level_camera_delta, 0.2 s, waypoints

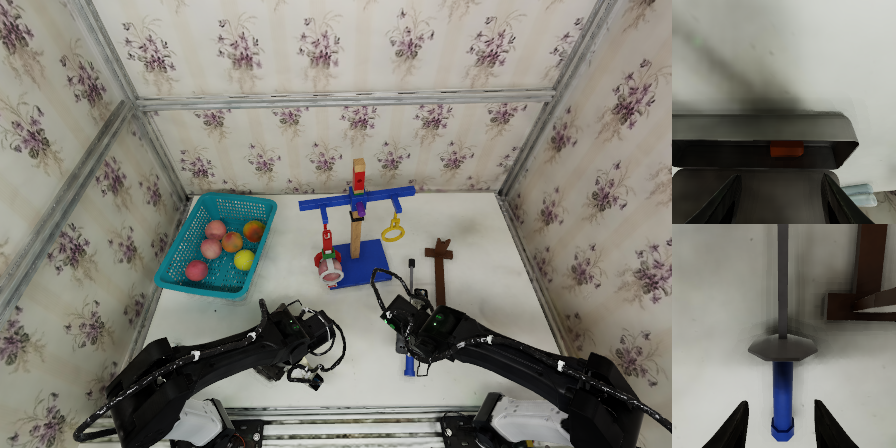R 179 843 303, 4 95 31, 99 0 -13, 45. L -160 864 280, -32 91 25, -56 3 -83, 57. Camera 923, -1 78 63, 100 1 0

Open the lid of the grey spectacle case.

R500500500500499501501 L496502498499500503499
